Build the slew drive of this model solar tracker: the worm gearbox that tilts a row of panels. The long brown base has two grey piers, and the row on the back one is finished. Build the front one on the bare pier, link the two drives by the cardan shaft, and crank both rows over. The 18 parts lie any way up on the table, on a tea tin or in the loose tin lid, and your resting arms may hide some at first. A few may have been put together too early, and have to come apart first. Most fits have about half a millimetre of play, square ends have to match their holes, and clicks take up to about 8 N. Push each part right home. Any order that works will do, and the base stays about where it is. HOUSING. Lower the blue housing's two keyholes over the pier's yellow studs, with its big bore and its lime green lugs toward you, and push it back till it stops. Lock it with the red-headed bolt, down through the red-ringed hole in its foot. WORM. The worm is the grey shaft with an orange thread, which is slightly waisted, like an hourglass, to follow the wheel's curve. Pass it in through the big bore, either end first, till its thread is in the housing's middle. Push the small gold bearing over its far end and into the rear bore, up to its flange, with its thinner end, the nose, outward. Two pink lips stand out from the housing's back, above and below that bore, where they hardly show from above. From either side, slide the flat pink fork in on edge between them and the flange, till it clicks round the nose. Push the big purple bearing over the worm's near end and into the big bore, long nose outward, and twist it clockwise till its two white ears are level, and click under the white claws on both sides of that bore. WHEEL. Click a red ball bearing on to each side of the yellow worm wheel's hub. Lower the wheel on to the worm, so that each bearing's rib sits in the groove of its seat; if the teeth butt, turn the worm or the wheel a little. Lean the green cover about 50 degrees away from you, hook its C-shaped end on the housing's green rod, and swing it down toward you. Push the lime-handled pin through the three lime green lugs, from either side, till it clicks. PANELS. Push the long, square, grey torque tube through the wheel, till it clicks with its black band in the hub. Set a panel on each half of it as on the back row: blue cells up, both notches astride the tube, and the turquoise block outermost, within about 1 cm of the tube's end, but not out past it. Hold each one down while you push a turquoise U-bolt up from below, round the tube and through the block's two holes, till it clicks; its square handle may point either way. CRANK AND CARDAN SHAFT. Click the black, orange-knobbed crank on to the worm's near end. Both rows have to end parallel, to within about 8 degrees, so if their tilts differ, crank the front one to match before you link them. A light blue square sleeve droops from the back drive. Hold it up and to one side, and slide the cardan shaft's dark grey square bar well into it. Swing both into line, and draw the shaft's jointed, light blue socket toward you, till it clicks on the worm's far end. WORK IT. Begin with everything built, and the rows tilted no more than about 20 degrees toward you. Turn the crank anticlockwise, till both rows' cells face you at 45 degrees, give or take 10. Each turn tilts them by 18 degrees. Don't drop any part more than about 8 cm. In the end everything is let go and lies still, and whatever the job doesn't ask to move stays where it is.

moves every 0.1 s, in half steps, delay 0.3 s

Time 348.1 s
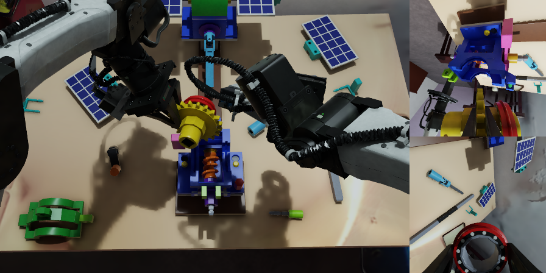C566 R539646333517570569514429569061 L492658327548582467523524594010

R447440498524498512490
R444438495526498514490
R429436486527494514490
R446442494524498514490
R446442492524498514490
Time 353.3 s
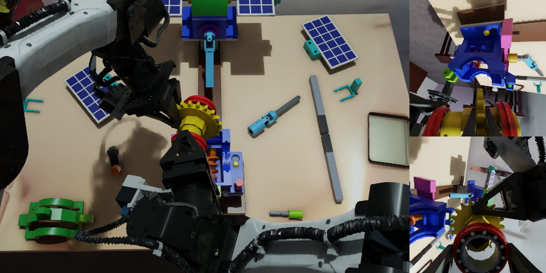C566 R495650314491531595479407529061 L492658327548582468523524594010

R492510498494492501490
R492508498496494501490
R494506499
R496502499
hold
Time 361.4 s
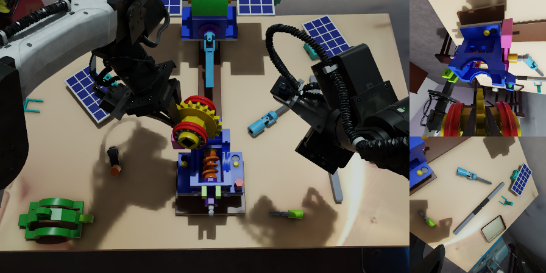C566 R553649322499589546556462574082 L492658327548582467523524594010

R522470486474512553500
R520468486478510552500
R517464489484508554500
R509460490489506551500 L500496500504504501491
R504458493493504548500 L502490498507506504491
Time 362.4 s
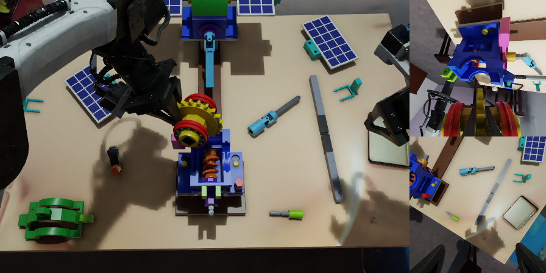C566 R573641323471591529584510554082 L492658328548582469523523595010

R476478499505490515500 L496474489518520512491
R479478501505492513500 L496468491520522511491
R484484500506494510500 L494466492518518510491
R490490500505496507500 L492464492518518510491
R494492499 L492462492520518511491
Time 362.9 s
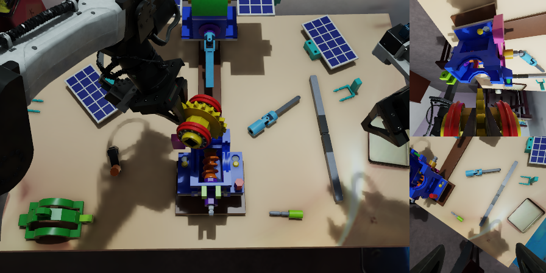C566 R571640323466590527582514556082 L494657328543585471530517594010

R498494500 L492460492519516508491
R502496498 L494456492521518509491
R502496498 L494454492524520510491
R502498498 L493456494523516509491
L491460494517512506491
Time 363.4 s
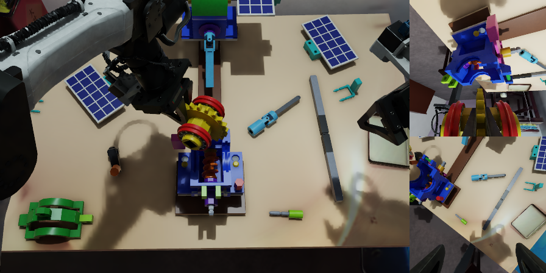C566 R569639323461588528579517558082 L495656327538589473538512592010

L488466497513508505491
L486472497511506505491
R502504498 L486472497509504504491
R502504498 L488472497509504504491
R502504498 L489474495507504504491
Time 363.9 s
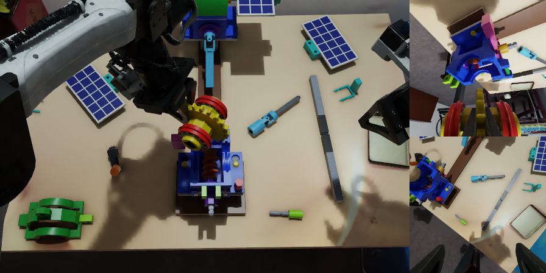C566 R569638323461588529580516558082 L496654327534591476543507590010

R502504498 L493484496503502503491
R502504498 L497496495
R500504498 L498504498
L502506498
R500504498 L502504500
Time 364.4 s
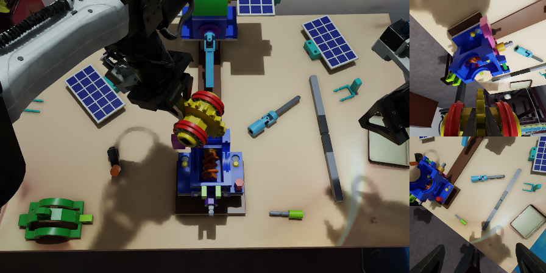C566 R569638323461588529580516558082 L494650327533592480544504590010

R500504498 L502504500
L502504500
L502504500
L502504500
L500504500
L502504500
L502504500
L502498498507508504491
L504490499517516508491
L507486497526526512491
L508478502534532514491
L505474505540536515491
L504470511544536514491
L502474517546536515491
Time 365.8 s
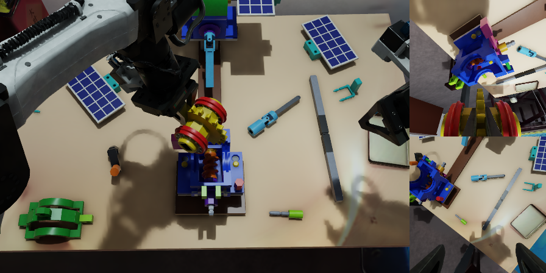C566 R569638323461588528580516558082 L495650325527595482552502586010

L502484519546536515491
L502494519545536516491
L501498521545534518491
L504496526545532516491
L504490528544528514491
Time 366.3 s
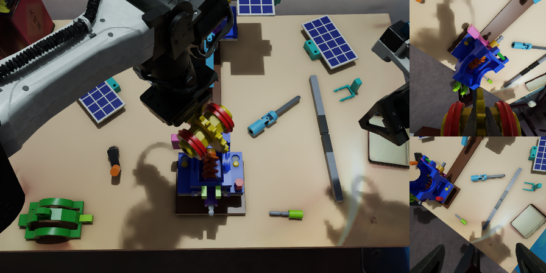C566 R569638323462588528580516558082 L498647323516599497571491570010

L504486530541524509491
L503484531539520509491
L504486530537518508491
L506486530535518508491
L506486528535518508491
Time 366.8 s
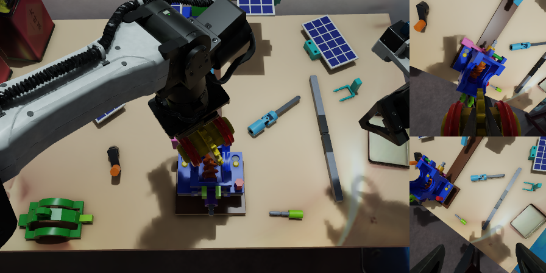C566 R570638323462588528580516558082 L499648322507599511584488553010

L506484528535516508491
L504484528536516506491
L506482528536516506491
L506484528536514506491
L509482531538514506491
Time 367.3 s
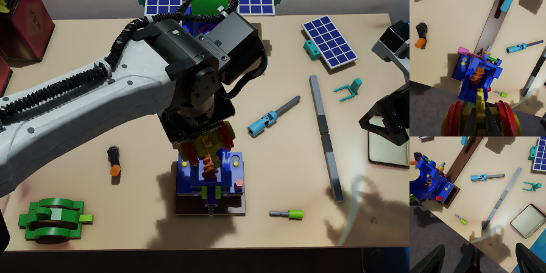C566 R570638323462588528580516558082 L500648322503597523591488540010

L510486529538514506491
L510486529538514506491
L509484531538512506491
L509484533538512506491
L509484533536510504491
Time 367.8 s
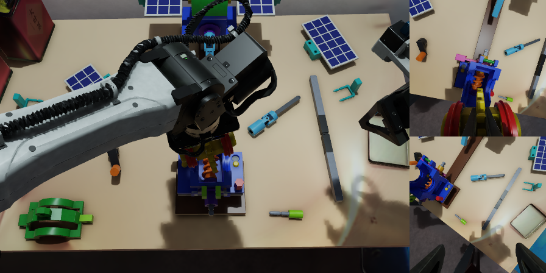C566 R570638323462588528580516558082 L501649321500594533595490528010

L509484533536508504491
L509484533534508502491
L509484533534508502491
L509486531534508502491
L509488531534506502491
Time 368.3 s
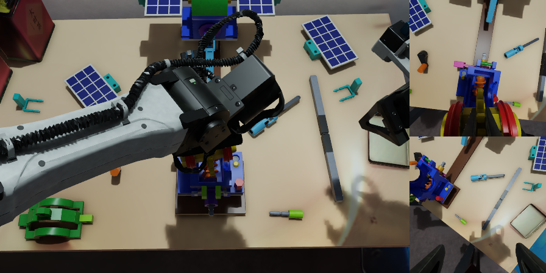C566 R570638323462588528580516558082 L503652321498591542598494518010

L510488529536506502491
L510490529536506502491
L509492531536506502491
L509492531535506500491
L509494531535504500491
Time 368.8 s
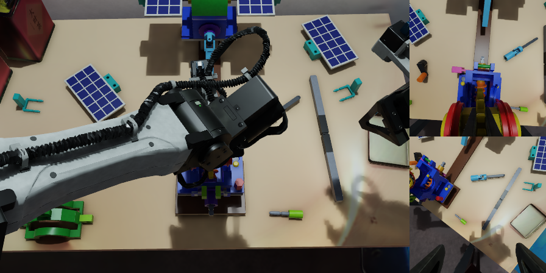C566 R570638323462588528580516558082 L504655321498587550599497510010

L507496530535504500491
L508498528533502499491
L508502528531500499491
L506496528527498498491
L506498528525498498491
